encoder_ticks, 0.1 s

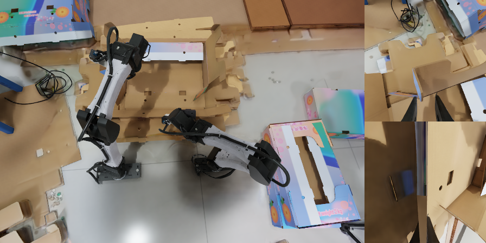R joints 50 58 33 -33 37 -46, 230 -110 127, 73 -4 -68, 68 -5 73, 3. L joints -24 106 117 -92 -45 -95, 371 198 297, 39 61 -69, 92 -33 23, 22. Camera -151 -29 1017, 36 -6 -93, -8 -100 3
2621,2707,2424,1675,2464,1521,3,1778,3254,3377,1002,1533,966,22

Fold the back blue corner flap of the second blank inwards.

2609,2696,2418,1685,2455,1512,0,1732,3194,3344,1023,1521,992,23
